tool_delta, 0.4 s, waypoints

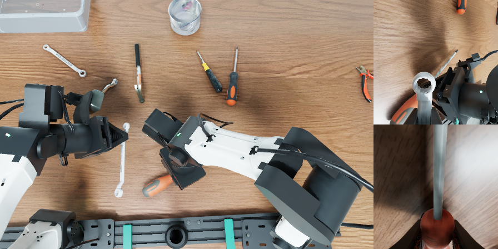R -36 818 166, -18 98 -11, 52 1 -85, 26. L -152 689 221, 67 70 25, 71 -70 3, 10. Camera 841, -1 94 34, 100 2 0

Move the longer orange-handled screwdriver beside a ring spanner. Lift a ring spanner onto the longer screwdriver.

R501502501499500501474 L499502500499500501490
